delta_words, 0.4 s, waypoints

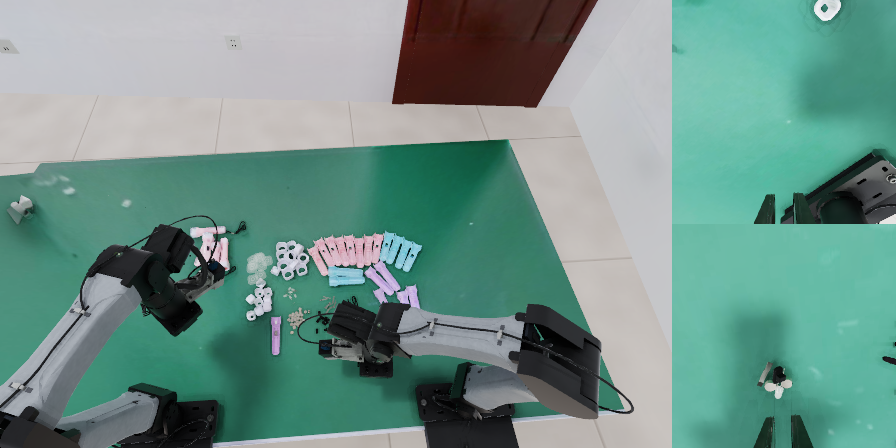R 76 862 183, -6 100 1, 4 -1 100, 11. L -302 754 237, 0 100 -1, 75 -1 -66, 12. Camera 900, 0 85 52, 100 0 0

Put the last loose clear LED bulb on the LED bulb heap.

R right 5 down 26 near 3 tipnear 1 ccw 1 tipright 5 open 1 L close 1
